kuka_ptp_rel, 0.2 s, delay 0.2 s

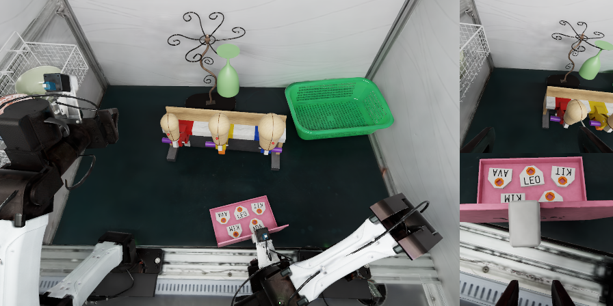R joints 117 84 50 -64 34 105, -9 -84 98, 54 15 -83, 25 -97 -1, 33. L joints -5 45 80 -56 -3 -6, 228 300 419, 93 -2 -37, 1 -100 8, 80. Camera -153 -1 861, 54 1 -84, 2 -100 0

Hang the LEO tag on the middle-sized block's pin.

R: GRIP(33.8)
L: PTP_REL {A1 -8.31, A2 6.44, A3 0.17, A4 -2.22, A5 0.20, A6 -11.04}
L: GRIP(58.8)
